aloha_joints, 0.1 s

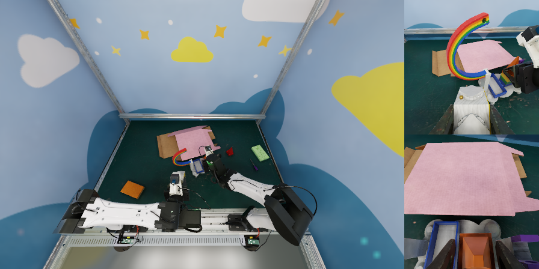R joints 40 80 35 8 15 12, 320 -98 102, 76 29 -58, 35 -94 -1, 45. L joints -91 90 66 -68 -71 -92, 157 39 208, 95 0 -32, 0 -100 0, 38. Camera -52 -56 800, 63 -2 -78, -1 -100 2
[-1.591, 1.571, 1.160, -1.187, -1.244, -1.600, 0.41, 0.703, 1.397, 0.608, 0.146, 0.258, 0.208, 0.48]

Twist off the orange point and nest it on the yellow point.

[-1.591, 1.570, 1.157, -1.189, -1.255, -1.599, 0.00, 0.712, 1.376, 0.594, 0.140, 0.257, 0.208, 0.48]
